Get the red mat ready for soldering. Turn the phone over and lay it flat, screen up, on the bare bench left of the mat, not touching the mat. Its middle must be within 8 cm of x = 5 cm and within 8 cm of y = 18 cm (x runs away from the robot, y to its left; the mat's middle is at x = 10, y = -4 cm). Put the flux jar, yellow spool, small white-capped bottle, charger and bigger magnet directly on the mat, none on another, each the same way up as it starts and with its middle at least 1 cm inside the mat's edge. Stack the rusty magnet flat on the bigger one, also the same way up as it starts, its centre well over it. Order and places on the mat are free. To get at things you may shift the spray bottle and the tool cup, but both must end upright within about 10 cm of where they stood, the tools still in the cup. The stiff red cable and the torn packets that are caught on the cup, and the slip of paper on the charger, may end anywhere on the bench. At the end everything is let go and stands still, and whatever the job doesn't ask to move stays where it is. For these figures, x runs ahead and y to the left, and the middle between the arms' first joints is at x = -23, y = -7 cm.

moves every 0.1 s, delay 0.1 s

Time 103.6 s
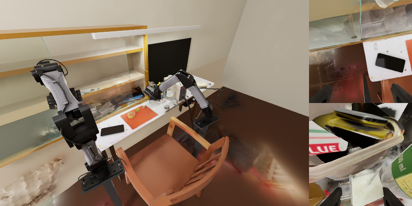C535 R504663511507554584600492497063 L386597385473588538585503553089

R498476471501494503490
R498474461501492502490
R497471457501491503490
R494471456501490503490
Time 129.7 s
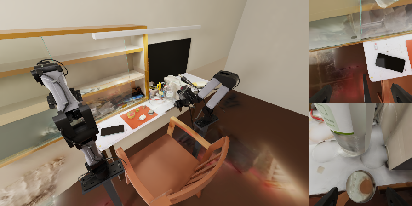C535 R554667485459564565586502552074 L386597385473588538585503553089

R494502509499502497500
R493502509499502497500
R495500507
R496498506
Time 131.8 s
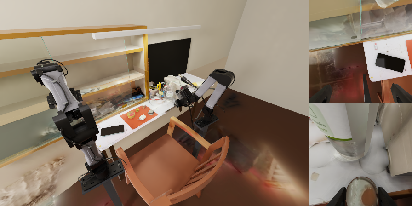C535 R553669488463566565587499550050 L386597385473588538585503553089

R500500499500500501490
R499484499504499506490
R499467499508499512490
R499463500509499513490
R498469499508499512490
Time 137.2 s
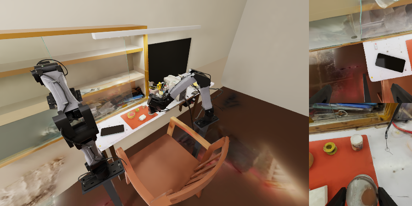C535 R494658454460565565586502551050 L386597385473588538585503553089

R500506506
R501506506
R501507506500501498490
R500508506
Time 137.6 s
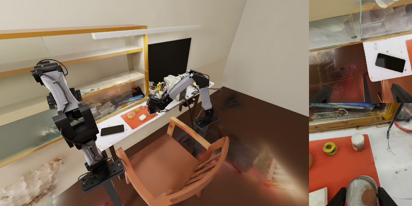C535 R493659454461565565586501550050 L386597385473588538585503553089

R500507506
R500507505
R500506505500501499490
R499504505
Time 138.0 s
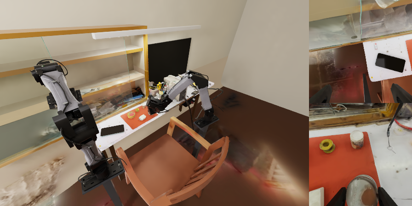C535 R494661454462566565586499550050 L386597385473588538585503553089

R499503505
R499501505
R500500505
R500500505
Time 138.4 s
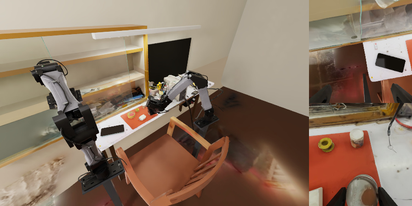C535 R494662454463566566586498550050 L386597385473588538585503553089

R500500505
R499500504
R499500503
hold
hold
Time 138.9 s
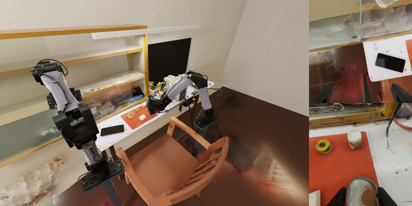C535 R494662456464566566587498549050 L386597385473588538585503553089

hold
R499500500500500500533
R499500500500500501533
R499500499500500500521
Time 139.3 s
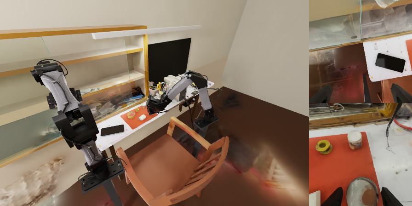C535 R493662456463566566587499549070 L386597385473588538585503553089

R501502499
R501502499
R502503500
R502486500499500504500
R501469499499500508500
R502464499499500509500
R502462498499499510500
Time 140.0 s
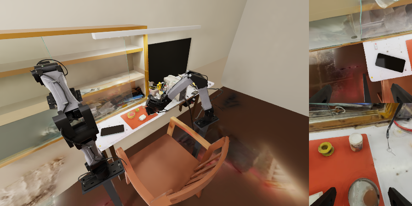C535 R493660456462565566587501549081 L386597385473588538585503553089

R505470497499499507500
R507481495499499504500
R513480492497492498500
R519472491495486493500
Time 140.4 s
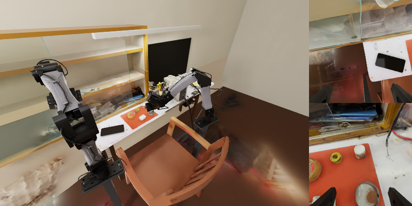C535 R492652456457562566587507549081 L386597385473588538585503553089

R523464488493480489500
R523463485492476486500
R525469483492475483500
R524472481491473481500
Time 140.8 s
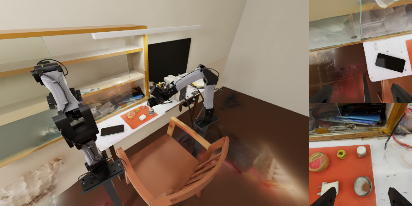C535 R496641454453568557579504561081 L386597385473588538585503553089

R518479483492479486500
R514487486494485491500
R512495488496490494500
R509497490496493496500
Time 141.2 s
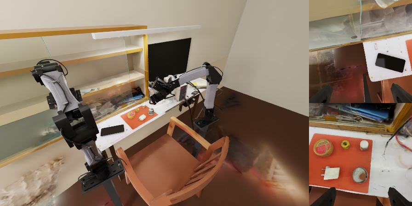C535 R499636452453575546569498572081 L386597385473588538585503553089

R507494491496495498500
R506493492496496500500
R504492494497497501500
R502492496498498502500
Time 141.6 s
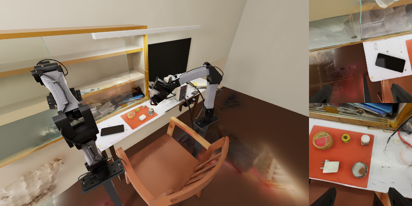C535 R501637451455578543566497575081 L386597385473588538585503553089

R501496498
hold
R500502500
hold
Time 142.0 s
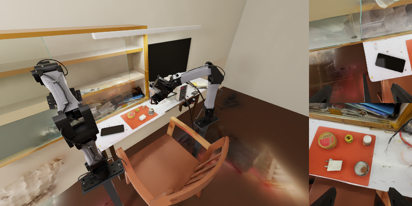C535 R501635450453578541565499576081 L386597385473588538585503553089

hold
hold
hold
hold
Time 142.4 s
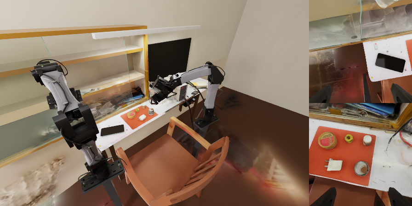C535 R501635450453578541565499576081 L386597385473588538585503553089

hold
hold
hold
hold
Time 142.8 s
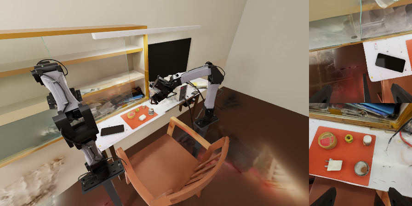C535 R501635450453578541565499576081 L386597385473588538585503553089

hold
hold
hold
hold
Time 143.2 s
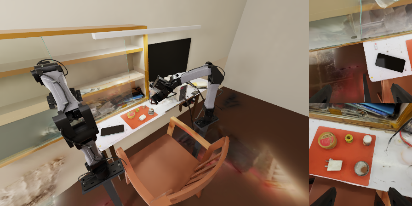C535 R501635450453578541565499576081 L386597385473588538585503553089

done
